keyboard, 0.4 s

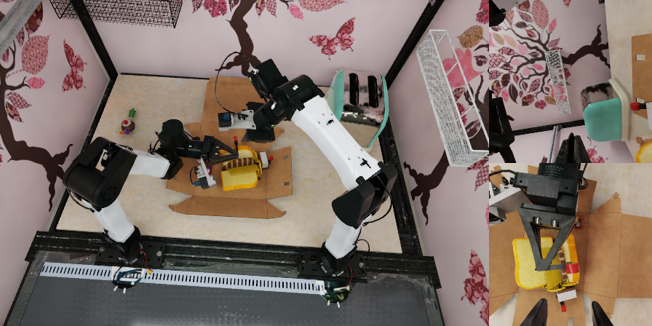R 14 646 463, -46 87 17, -13 -26 96, 37. L -16 726 446, 99 1 -14, 3 97 25, 5. Camera 915, 2 87 50, 100 -2 0

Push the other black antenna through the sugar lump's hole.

R> a6 f10 w5 q1 L> f1 w1 x5
